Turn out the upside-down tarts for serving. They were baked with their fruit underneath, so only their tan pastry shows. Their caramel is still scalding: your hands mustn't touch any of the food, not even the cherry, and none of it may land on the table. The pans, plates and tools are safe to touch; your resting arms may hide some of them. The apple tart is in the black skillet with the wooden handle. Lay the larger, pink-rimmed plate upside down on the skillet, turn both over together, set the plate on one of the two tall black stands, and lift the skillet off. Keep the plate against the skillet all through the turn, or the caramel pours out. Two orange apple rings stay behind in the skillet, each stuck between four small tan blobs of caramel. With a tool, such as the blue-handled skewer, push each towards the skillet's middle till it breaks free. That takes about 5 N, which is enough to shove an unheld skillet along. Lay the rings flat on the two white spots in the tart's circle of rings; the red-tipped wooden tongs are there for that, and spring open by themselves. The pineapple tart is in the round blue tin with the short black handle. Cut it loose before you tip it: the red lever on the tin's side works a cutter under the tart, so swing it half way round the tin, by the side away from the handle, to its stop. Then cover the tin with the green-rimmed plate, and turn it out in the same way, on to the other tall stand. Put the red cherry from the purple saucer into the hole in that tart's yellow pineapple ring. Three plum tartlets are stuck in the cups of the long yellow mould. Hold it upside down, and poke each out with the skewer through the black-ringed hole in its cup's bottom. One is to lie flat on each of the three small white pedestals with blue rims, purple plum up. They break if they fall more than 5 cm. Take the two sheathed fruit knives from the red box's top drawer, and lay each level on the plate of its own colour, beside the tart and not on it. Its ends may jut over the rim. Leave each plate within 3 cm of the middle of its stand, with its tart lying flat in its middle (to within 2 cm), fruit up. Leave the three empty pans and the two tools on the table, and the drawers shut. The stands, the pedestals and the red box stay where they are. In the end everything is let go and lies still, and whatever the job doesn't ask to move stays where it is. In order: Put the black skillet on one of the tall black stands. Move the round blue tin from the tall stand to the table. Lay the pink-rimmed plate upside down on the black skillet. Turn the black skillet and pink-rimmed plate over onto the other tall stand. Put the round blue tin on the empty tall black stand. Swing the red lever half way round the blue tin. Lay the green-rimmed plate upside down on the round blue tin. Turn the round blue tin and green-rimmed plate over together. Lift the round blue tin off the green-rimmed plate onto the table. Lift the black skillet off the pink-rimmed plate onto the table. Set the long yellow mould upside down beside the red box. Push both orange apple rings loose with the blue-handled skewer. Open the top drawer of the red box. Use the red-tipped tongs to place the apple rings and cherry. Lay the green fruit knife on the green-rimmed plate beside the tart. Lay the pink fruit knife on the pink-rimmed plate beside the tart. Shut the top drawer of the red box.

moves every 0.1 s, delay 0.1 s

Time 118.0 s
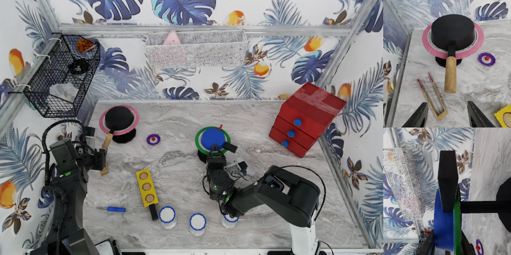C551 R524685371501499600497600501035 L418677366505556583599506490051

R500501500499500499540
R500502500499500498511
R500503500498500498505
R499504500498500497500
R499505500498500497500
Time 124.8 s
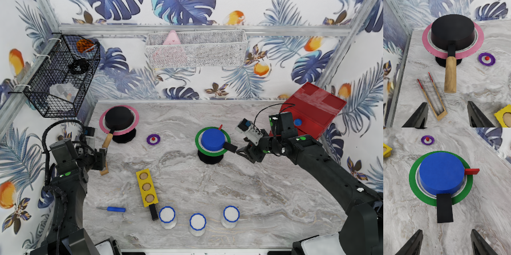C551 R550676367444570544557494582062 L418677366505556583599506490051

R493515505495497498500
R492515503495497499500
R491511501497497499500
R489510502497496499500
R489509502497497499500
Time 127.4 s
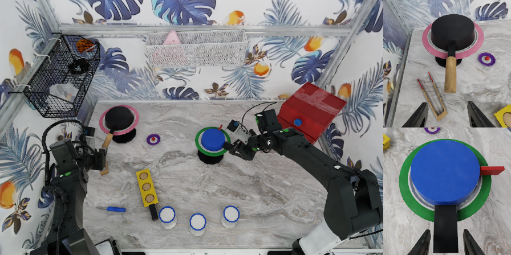C551 R544686371443576533551501586035 L418677366505556583599506490051

R501500500500500500473
R501500500500500500473
R501500501500500500473
R501493500
R501486500
R501478501
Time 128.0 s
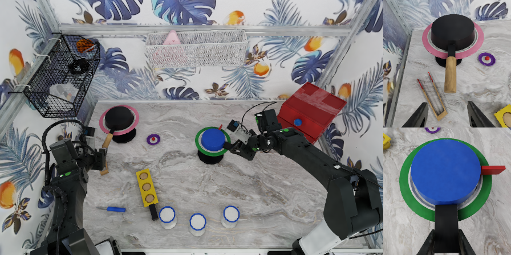C551 R544685371444576532551502586028 L418677366505556583599506490051

R500471502
R509466503
R519464502501502500490
R532472502
R542480502501503501490
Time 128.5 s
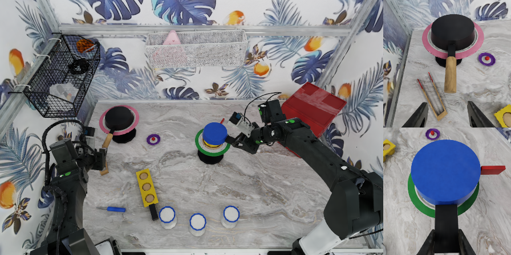C551 R546676373445577532552502585028 L418677366505556583599506490051

R544486500501502501490
R542490498502502502490
R540489497503501502490
R540490498504501503490
R525489496505499503490
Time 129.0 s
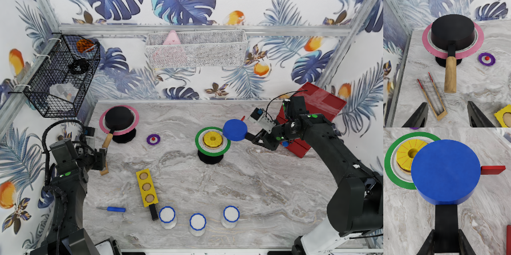C551 R566676375449579535560503580028 L418677366505556583599506490051

R523495494505499503490
R524502493504500503490
R530509492504501503490
R531516493505503502490
R524521493506503502490
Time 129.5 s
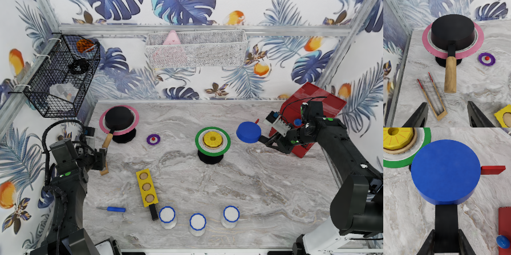C551 R580680373450579536564505577028 L418677366505556583599506490051

R518523494507503502490
R512524495508503502490
R507524497509503502490
R505525498510503501490
R501526500510503501490
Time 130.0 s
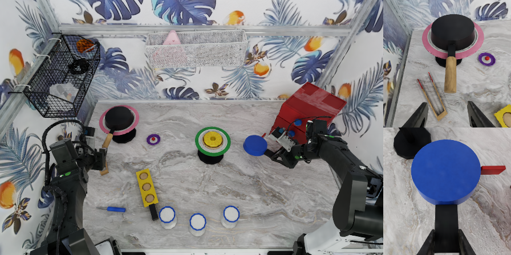C551 R586699367452580536568507573028 L418677366505556583599506490051

R499523502510503501490
R498517505510504501490
R499513508509503501490
R501511509508503501490
R500511508507502501490
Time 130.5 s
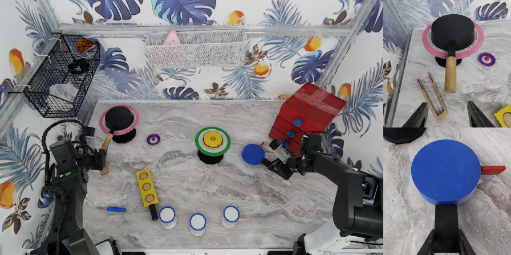C551 R586709365453578541570504571028 L418677366505556583599506490051

R500509506504502501490
R499509504503501501490
R499507504503501501490
R499508502
R499508500
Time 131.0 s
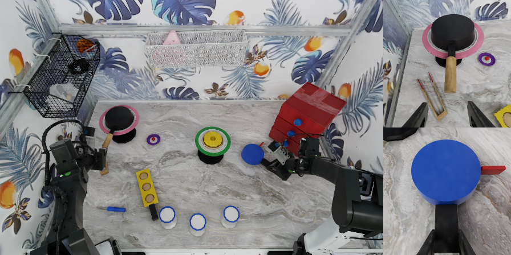C551 R586713366454577544571502571028 L418677366505556583599506490051

R499508501
R499508501
R499508501
R499505500
R499503500
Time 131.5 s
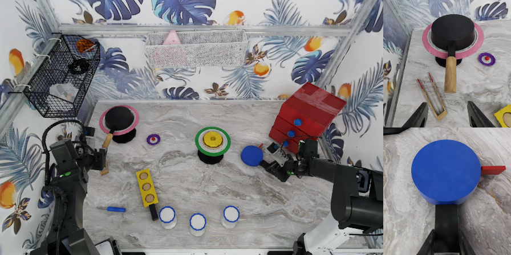C551 R586716366454577544571502571028 L418677366505556583599506490051

hold
hold
R499501499
R499501499
hold
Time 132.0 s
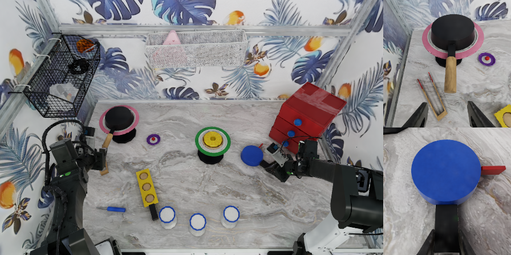C551 R586716366454577545571501571028 L418677366505556583599506490051

hold
hold
R499500499500500501523
R499500500501500501523
R499500499500500501520
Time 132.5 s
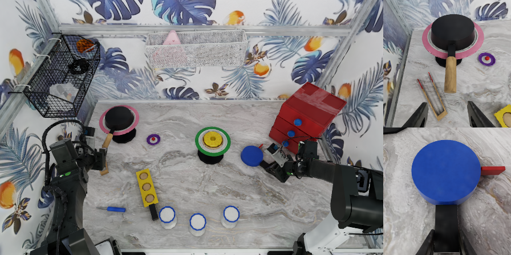C551 R586716367454576546571501570049 L418677366505556583599506490051

R499500498
R499501497
R499501497
R499501497 L501506508497501499500
R499501497 L502511514495502499500
R499501497 L503513517494503498500
